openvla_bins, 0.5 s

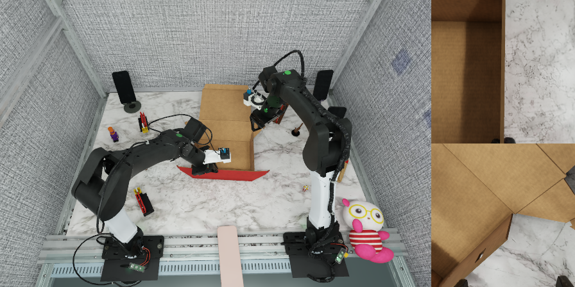R 171 -73 909, -20 49 85, 75 -48 45, 59. L -2 96 858, 60 47 65, -6 83 -55, 2. Camera 856, 0 -55 -84

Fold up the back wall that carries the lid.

134 109 145 148 80 80 155 128 128 128 128 128 128 0
